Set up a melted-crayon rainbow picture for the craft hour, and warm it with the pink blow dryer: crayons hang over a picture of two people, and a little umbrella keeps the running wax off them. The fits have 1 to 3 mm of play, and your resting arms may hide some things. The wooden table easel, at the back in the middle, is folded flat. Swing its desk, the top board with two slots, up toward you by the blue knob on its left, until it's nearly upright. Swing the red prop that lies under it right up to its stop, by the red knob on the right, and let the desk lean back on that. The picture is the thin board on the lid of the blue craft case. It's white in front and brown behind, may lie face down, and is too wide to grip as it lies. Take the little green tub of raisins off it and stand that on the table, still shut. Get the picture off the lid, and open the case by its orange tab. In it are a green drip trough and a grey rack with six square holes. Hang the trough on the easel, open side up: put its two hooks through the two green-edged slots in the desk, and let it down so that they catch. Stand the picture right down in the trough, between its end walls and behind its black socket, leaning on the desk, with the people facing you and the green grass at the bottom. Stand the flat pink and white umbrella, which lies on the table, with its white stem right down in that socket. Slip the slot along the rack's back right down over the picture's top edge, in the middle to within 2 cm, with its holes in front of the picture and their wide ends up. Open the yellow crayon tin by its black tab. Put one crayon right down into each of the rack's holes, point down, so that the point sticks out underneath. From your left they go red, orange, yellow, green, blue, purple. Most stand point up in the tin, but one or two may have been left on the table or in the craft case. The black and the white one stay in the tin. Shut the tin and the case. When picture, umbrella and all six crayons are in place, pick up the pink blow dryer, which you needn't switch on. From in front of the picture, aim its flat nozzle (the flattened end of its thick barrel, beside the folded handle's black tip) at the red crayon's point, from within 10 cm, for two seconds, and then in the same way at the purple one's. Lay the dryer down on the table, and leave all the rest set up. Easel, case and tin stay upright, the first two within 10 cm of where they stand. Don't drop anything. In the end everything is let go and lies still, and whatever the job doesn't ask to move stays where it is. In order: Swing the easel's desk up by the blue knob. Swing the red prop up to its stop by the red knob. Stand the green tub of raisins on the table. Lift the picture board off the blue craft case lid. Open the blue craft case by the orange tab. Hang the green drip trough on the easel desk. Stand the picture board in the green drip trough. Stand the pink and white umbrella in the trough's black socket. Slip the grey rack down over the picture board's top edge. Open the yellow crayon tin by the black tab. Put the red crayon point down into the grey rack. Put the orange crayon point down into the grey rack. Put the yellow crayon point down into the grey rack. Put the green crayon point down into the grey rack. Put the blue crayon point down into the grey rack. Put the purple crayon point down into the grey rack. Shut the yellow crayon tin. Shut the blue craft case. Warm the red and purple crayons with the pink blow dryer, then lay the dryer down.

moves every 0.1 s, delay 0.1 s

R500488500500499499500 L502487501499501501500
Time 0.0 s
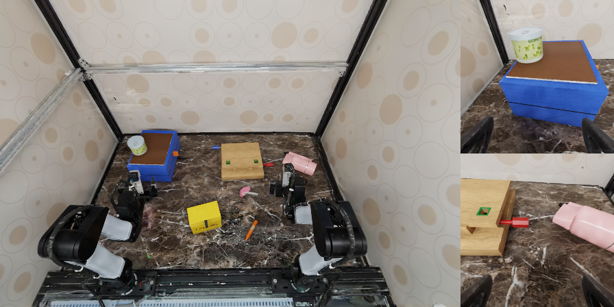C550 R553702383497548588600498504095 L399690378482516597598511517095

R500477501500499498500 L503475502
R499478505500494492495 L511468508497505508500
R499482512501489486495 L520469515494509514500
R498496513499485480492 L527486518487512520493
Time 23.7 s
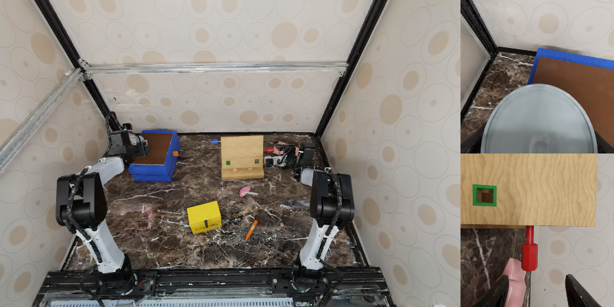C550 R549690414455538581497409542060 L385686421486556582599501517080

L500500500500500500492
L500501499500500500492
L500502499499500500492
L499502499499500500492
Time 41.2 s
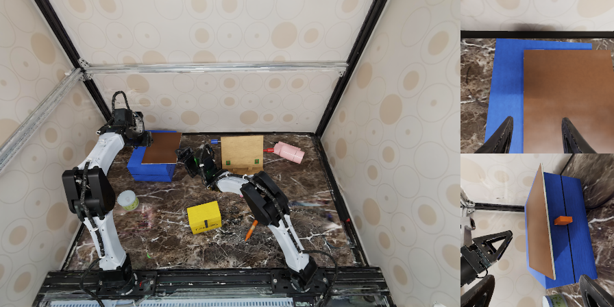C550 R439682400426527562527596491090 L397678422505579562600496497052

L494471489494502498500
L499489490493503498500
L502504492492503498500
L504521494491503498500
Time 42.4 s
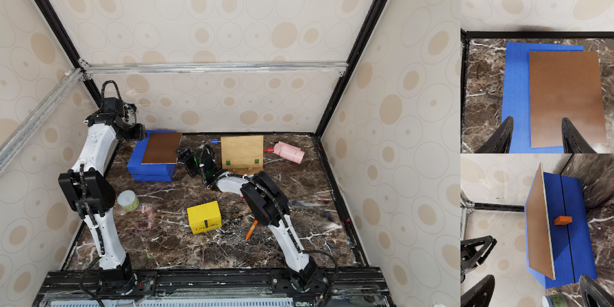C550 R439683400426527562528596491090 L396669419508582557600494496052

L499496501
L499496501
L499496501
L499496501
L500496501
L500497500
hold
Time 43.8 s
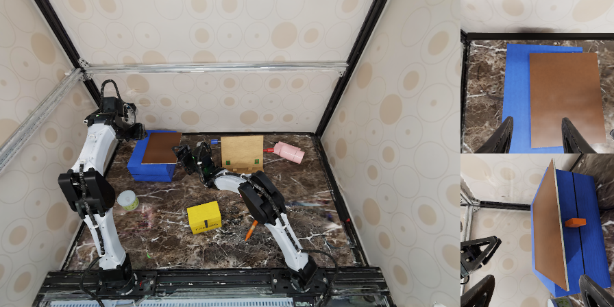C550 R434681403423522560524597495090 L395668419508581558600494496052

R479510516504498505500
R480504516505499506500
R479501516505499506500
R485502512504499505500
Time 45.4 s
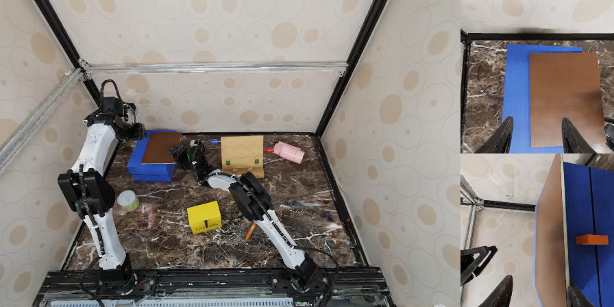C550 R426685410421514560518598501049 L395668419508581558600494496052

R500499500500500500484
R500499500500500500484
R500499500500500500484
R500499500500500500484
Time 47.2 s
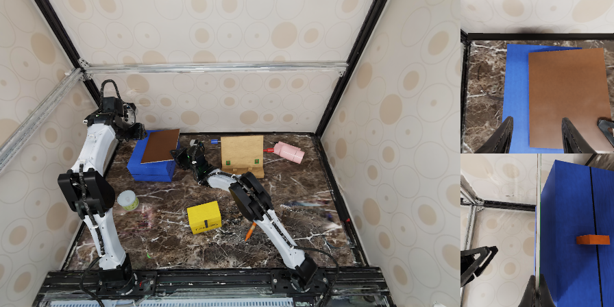C550 R426684410421514559518598500004 L395668419508581558600494496052

R538471479501502500498
R543472480503503501498
R545474482505503502498
R546474482506503502498
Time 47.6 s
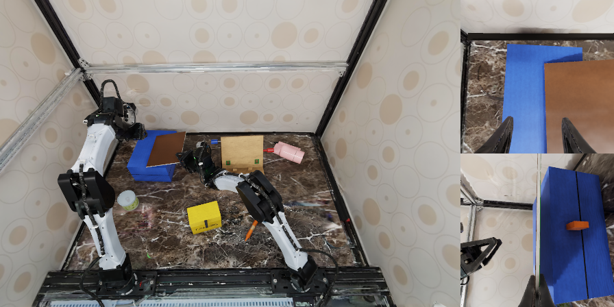C550 R436682403422519560521598496004 L395668419508581558600494496051

R535474487507503502498
R535472488510502501498
R538471488513501499498
R545470486515500498498
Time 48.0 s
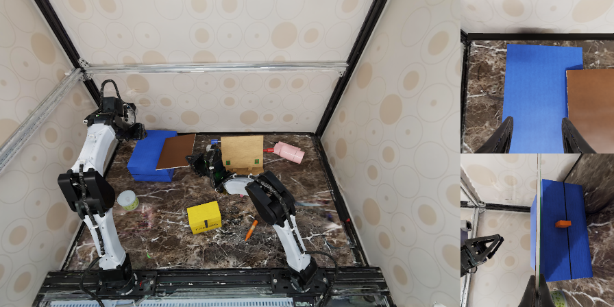C550 R447681398424520562523597497004 L395668419508581558600494496051

R537468490514500499498
R537467492517500497498
R537467490520499495498
R539470487521498494498
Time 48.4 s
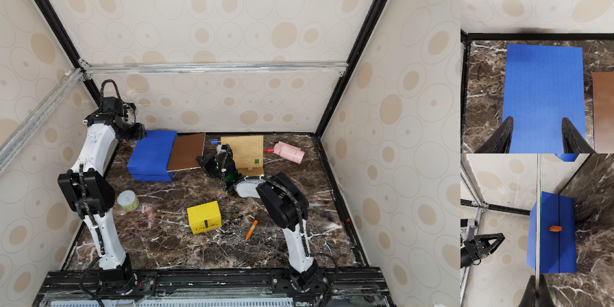C550 R460679396425520564529596504004 L395668419508581558600494496051

R543468489523498492498
R544467490525498492498
R539469490524498492498
R540470489524499491498
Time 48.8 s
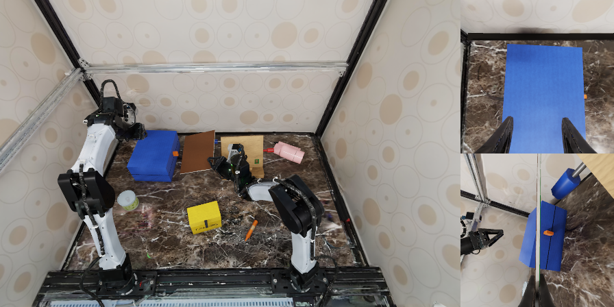C550 R473677393427518566538591518004 L395668419508581558600494496051

R540471488525499490498
R537474487523499490498
R539473488523500490498
R540474488524500489498
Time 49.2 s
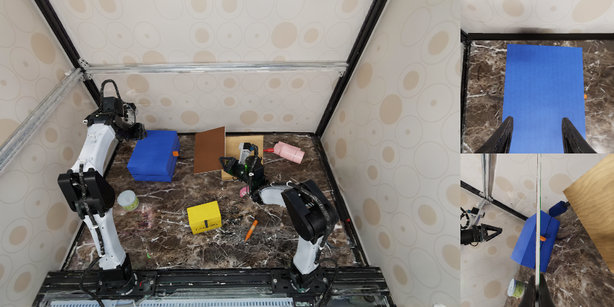C550 R486674391428515568547582532004 L395668419508581558600494496051

R536476487522500489498
R538476487522501488498
R539477486523501487498
R535480487520501488498
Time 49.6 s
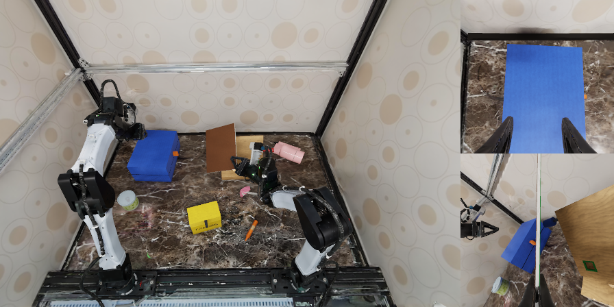C550 R498670389431512572557570543004 L395668419508581558600494496051

R537480488521501487498
R537481487522502485498
R530484487519501487498
R531483487520502485498
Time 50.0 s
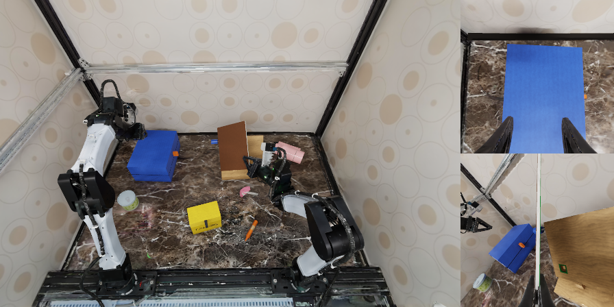C550 R510668388435510576567555550004 L395668419508581558600494496051

R532483487521501483498
R537485487522502480498 L509502500502505506500
R537485487523502479498 L518504499504509512500
R530488488523501478498 L523504499507512517500
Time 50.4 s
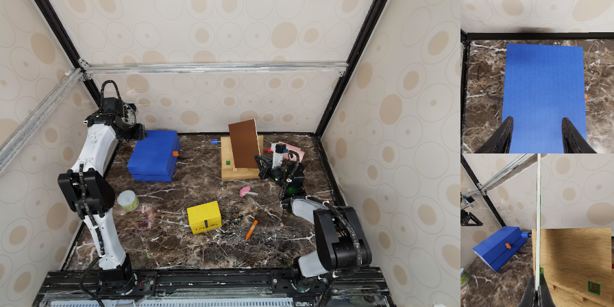C550 R522664386440506579576535555004 L396670419507582557600495495051

R525492488522500477498 L529496502511515520500
R521492489522499476498 L527490506514515522500
R519490490523499476498 L523488508516514523500
R515489491524497476498 L521490508516513524500
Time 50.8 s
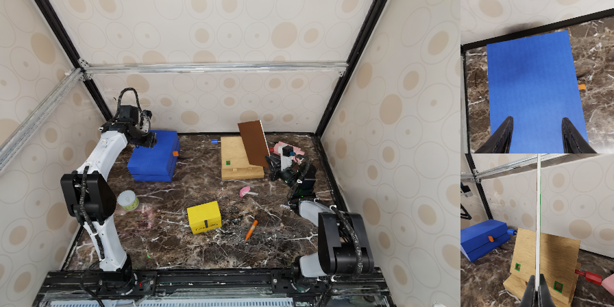C550 R532663386442505581582508557004 L406674416502580560597513480051

R511490492524497476498 L522492508515513524500
R507492493524495476498 L523491508515513524500
R505494495523495476498 L524490508516512524500
R504496498522495477498 L524491507516512524500
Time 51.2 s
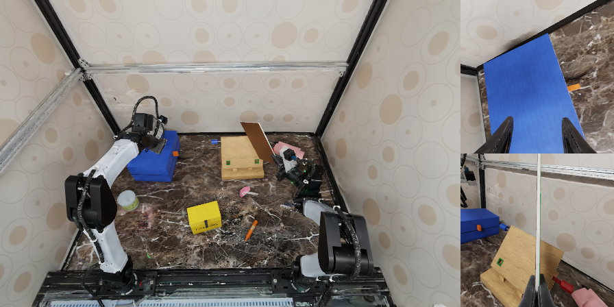C550 R536661385441501581579478558004 L414676416495573568588536467051

R504495500522495477498 L524490508516511524500
R504492501523495477498 L522491509517509524500
R504490501524495477498 L521493508517508525500
R504491500524495477498 L518496507517506525500
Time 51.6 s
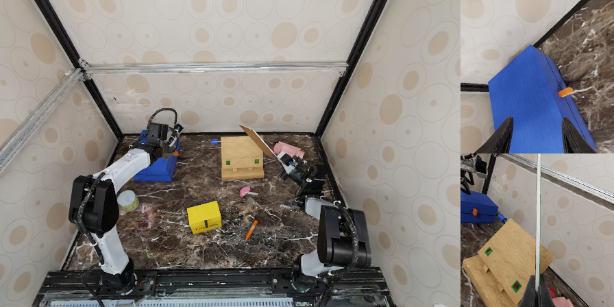C550 R538662386437500578568452555004 L423679416489564576571558461051

R504493500524495477498 L515497508517504525500
R504494500524496478498 L511499509518502525500
R505494501524496478498 L509503509517501526500
R505495501523496478498 L506513508516499527500
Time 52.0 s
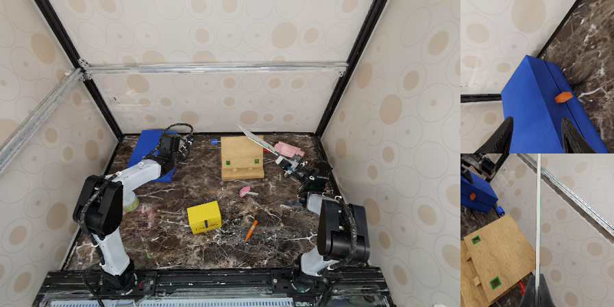C550 R540661387433497574553428545004 L429682415481550584551578465051

R505494501523496478498 L505522508514497527500
R505495501523496479498 L502528507512494527500
R504497500523495479498 L500527506511492526500
R503499500517497485498 L498514506510493518500
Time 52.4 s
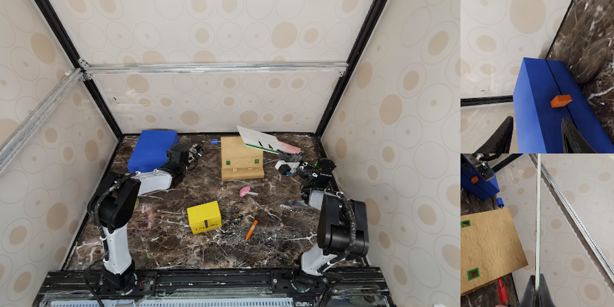C550 R542659388429495570535411530004 L431690416470535589528592473051

R503499499515497487498 L497511504509492516500
R503498499514497488498 L497510503508491514500
R504498500513498489498 L499515502507491513500
R504499500511499491498 L500518501505493512500
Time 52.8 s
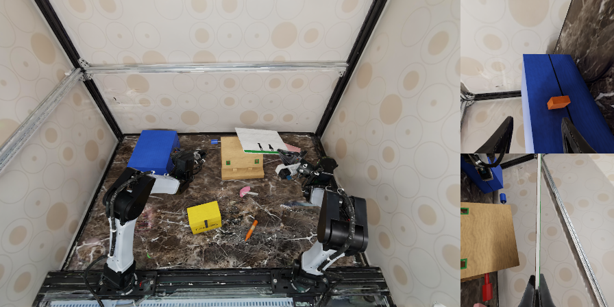C550 R543659389426495567522404516004 L430695417460523589513597481051

R503500500509499492498 L500513502504494509500
R503501500508499493498 L500506503505494507500
R503500501507499494498 L501505503505494506500
R504501501506499494498 L503507503504495505500
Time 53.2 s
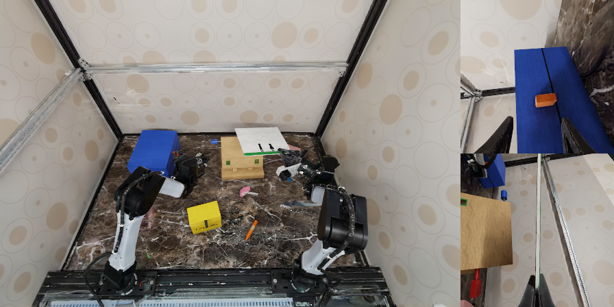C550 R543659389424494565514401507004 L430699416453517587504598483051

R503501501506500495498 L503511502502495505500
R504501500505500495498 L502512501502495505500
R503503500503500496498 L502510502502496504500
R503503500 L502508501501498503500
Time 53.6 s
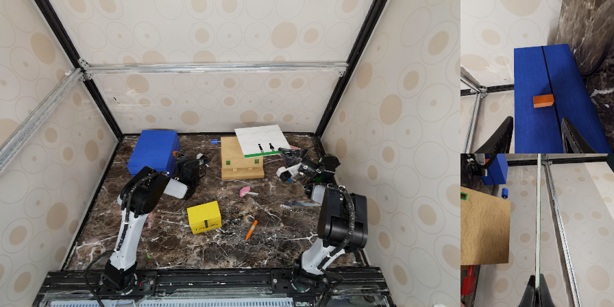C550 R544658389423494563508400500004 L430701416449512585499599485051

R503503501 L502506502
R503504501 L502505502
R503505501 L502506502
R502505501 L502506502
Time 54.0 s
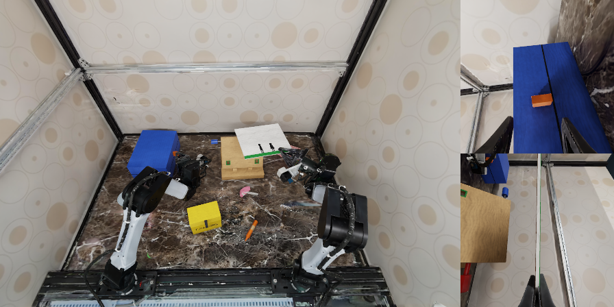C550 R544658389422494563506400498004 L430701416448511585497599485051

R501503500 L502506502
R500503500 L502505501
L502503500
hold
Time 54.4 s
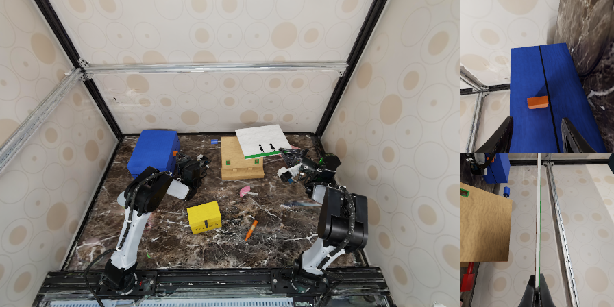C550 R544658390423495563506400500004 L430702417448511585497599485051

hold
hold
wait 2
L494501507500499500500
L489501513
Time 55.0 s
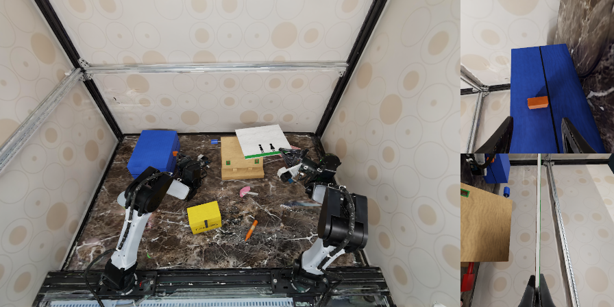C550 R544658390423495563506400500004 L430702417448511585497599486051

L485502518
L483503520
L483504521
L486504521
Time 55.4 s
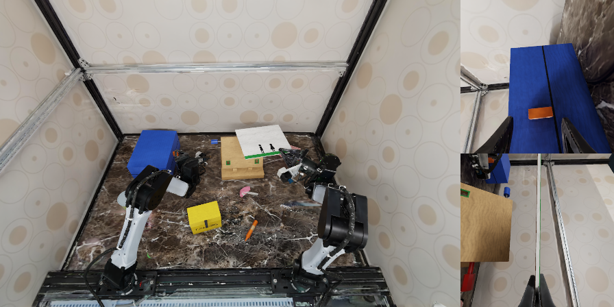C550 R544659389423495563507400500004 L426702422445509583498599488051

L493504514498502501500
L497505508498502501500
L500506503497503501495
L500506502497503501495
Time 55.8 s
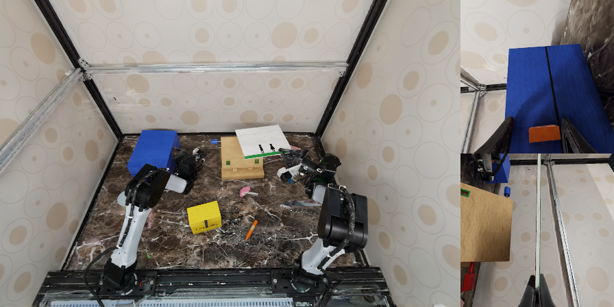C550 R544659390423495563507400500004 L424702425445509583499599489051

L500504502497502501492
L500504501497502501492
L499504501497502501492
L499503501498501501492
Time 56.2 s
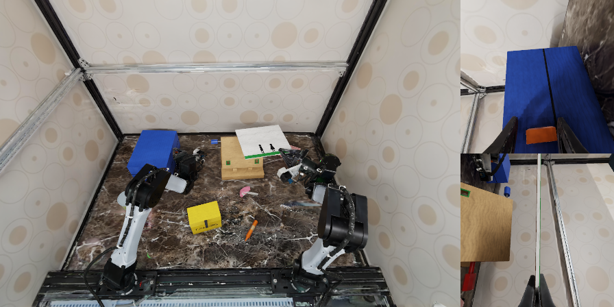C550 R544659390423495564507400500004 L424702426446509584498599488041

L498502500499500500492
L498501499499500500493
hold
hold
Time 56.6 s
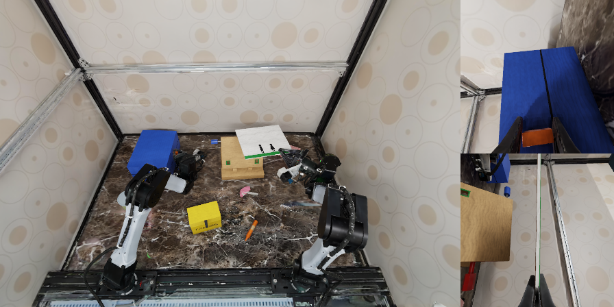C550 R544659390423495564507400500004 L424703426447511584497599486030

hold
hold
hold
L500498500
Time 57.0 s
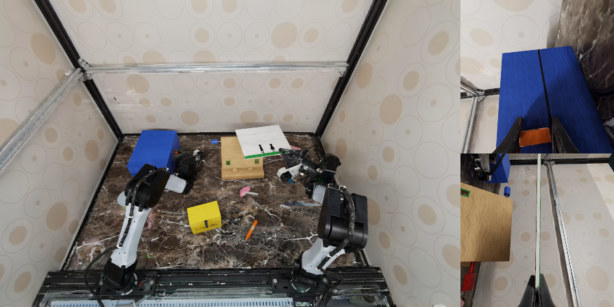C550 R544659390423495564507400500004 L424704426447511584497599485030

L500498500
L498486500502500493500
L496475500503500487500
L493464500504500481500
L491453501506499477500
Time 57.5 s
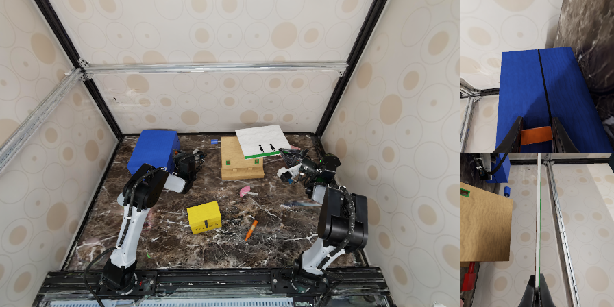C550 R544659390423495564507400500004 L424703426449515585503599485030

L487449502507498474500
L484450502507498473500
L482454502506498473500
L480456502506498473500
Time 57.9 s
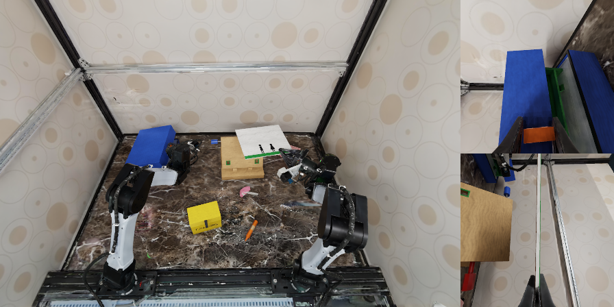C550 R544659390423495564507400500004 L421690426453523585526596489030

L476457502505497473500
L473458502505496473500
L470459502505496474500
L468462501504496474500
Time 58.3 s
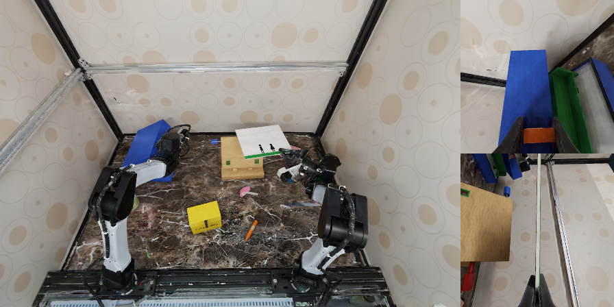C550 R544659390423495564507400500004 L415680426458532585550586493030

L466465501504496474500
L464466501503495474500
L462470501503495475500
L461474500502495475500
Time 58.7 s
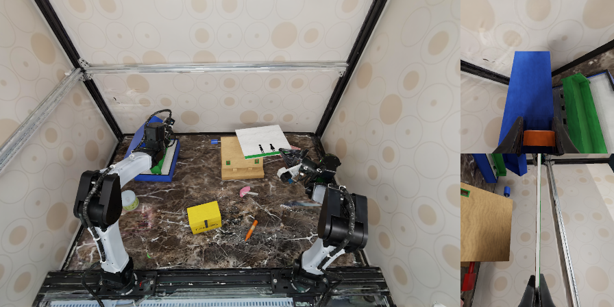C550 R544659390423495564507400500004 L406670427465539585571570498030

L461478498501495475500
L461481498500496475500
L461486498499496476500
L463489497499497476500
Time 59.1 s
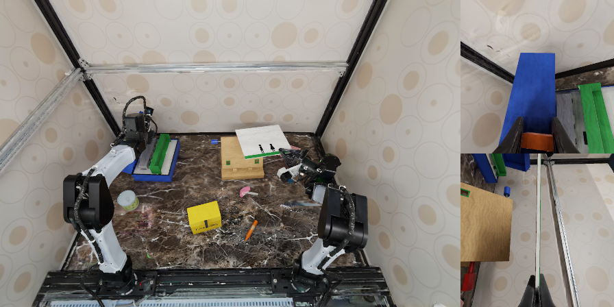C550 R544659390423495564507400500004 L393663428471544585587550504030

L464493497498497475500
L466496498498498475500
L467499499498498475500
L469503503498498475500
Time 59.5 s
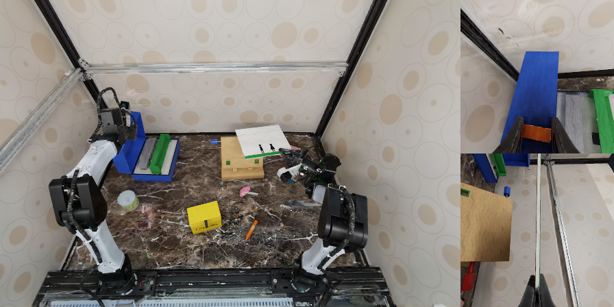C550 R544659390423495564507400500004 L379660427477550583596527510030

L470508504498499475500
L471510505498499475500
L483508504498500481500
L486509504498500483500
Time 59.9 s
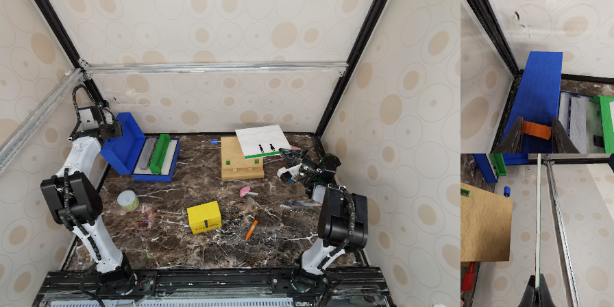C550 R544659390423495564507400500004 L366661427485555582599504515030

L489508504498501484500
L487508504498501485500
L488507504499501488500
L490507503499500490500
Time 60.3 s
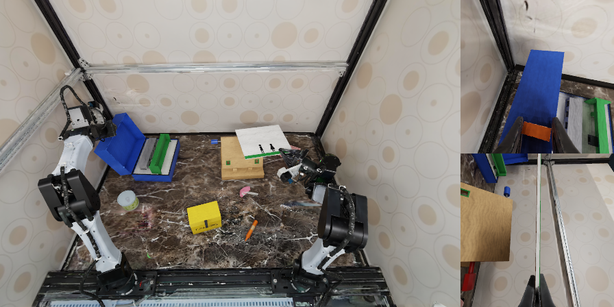C550 R544659390423495564507400500004 L361663427493558581598489517030

L493506503499501492500
L494506504499501493500
L493506504499501494500
L492506504499501494500
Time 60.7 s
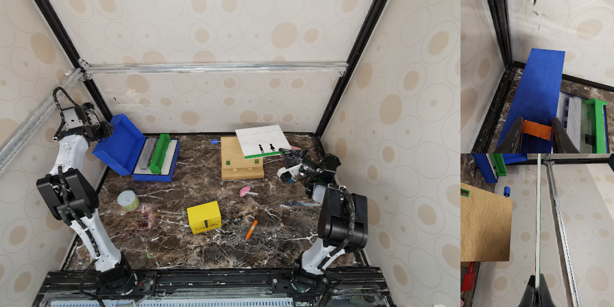C550 R544659390423495564507400500004 L359665427497560580596481518030

L493506504499501494500
L493506504499500494500
L496504504500501496500
L498503504
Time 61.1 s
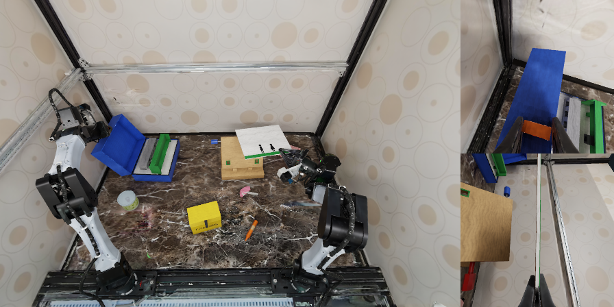C550 R544659390423495564507400500004 L356666427500560580595475519030

L498503504
L498503504
L498503504
L498502503
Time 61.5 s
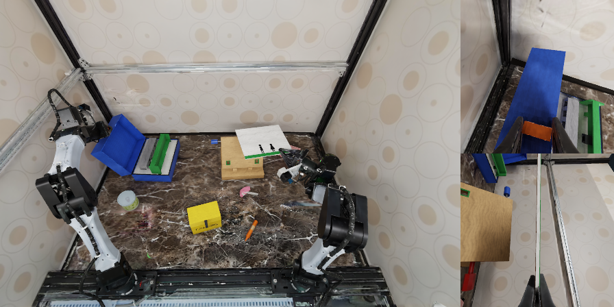C550 R544659390423495564507400500004 L356666428502560580595473518030

L498501502
L498501501
hold
hold
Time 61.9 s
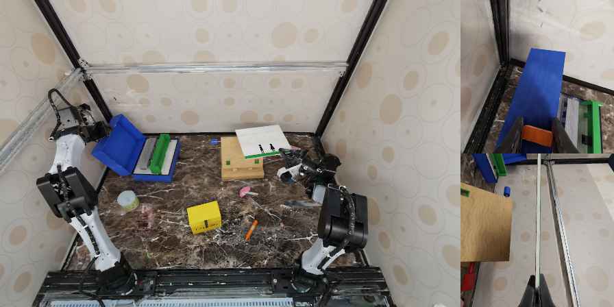C550 R544659390423495564507400500004 L357666428503560580594472518030

hold
hold
hold
hold
hold
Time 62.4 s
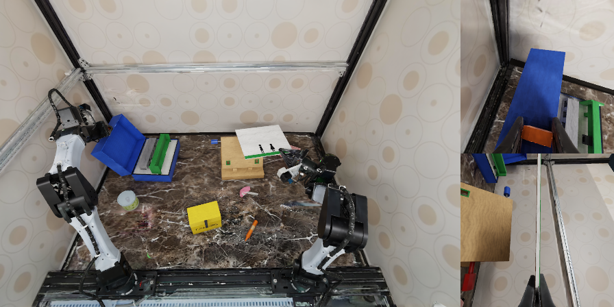C550 R544659390423495564507400500004 L357666428503560580595473517030

L498500500500499501516
L499500500500499501516
L500499500500500500509
L504498501
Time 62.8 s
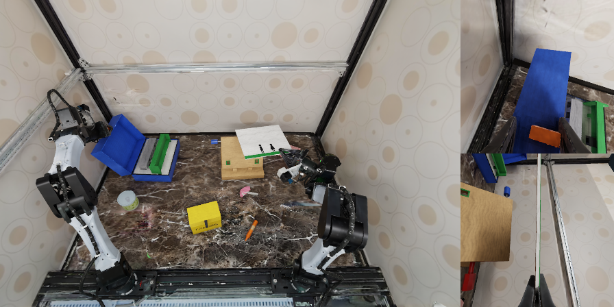C550 R544659390423495564507400500004 L355667428501560580595474519045

L505498501
L505498501
L504499501
L503498500
L502491491
L501484481
L507476473499501500500
L513468466498501501500
L526467468496502503500
L537470473495503505500
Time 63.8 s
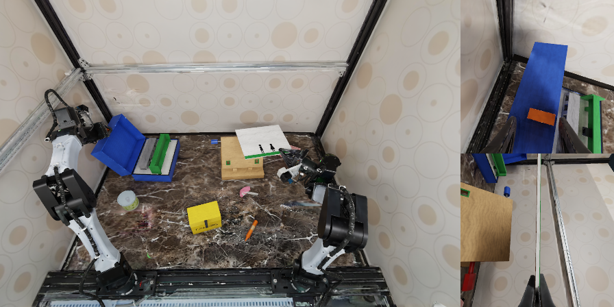C550 R544659390423495564507400500004 L356664423501562578595474519045

L540479477493503506500
L545498480492504506500
L542512480492504505500
L538518479493504505500
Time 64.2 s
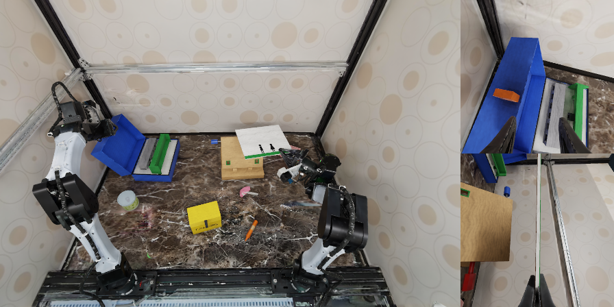C550 R544659390423495564507400500004 L369660419503566575597480515045

L535515482496504506500
L535509485499504507500
L535504488501505507500
L535502490503505507500
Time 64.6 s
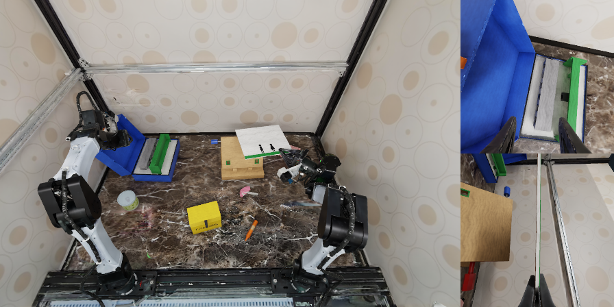C550 R544659390423495564507400500004 L382671413505574567598484510045

L534504491503505507500
L533507490502505507500
L530511492502505508500
L524512493502504508500
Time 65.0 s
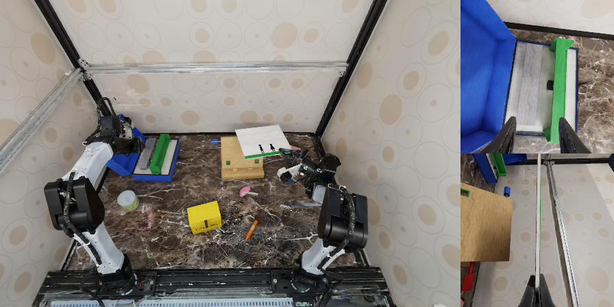C550 R544659390423495564507400500004 L395678410507577564599488502045

L518511494503503508500
L513507495503501507500
L507497498505500505500
L504495499505500504500
